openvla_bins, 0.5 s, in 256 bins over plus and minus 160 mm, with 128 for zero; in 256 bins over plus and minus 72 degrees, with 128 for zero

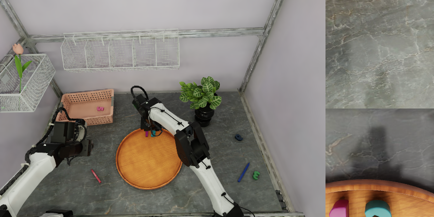R -53 105 998, 3 43 90, 100 -1 -3, 33. L -338 164 845, 7 11 99, 100 5 -7, 52. Camera 876, -2 -64 -76

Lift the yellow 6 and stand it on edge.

197 163 74 121 138 141 90 128 128 128 128 128 128 141
